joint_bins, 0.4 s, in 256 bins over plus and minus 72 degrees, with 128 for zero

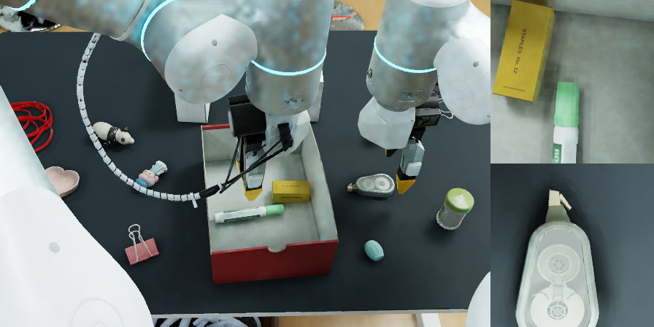R joints -124 52 -28 104 -65 51 30, 709 -238 51, 0 0 -100, 100 10 0, 73. L joints 137 42 -4 112 67 40 -71, 632 27 102, -1 2 -100, -98 -22 1, 27. Camera 91 41 843, 62 -1 -78, 0 -100 1

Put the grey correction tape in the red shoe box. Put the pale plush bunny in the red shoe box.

128 128 128 128 128 128 128 134 125 150 139 138 122 130 108 115
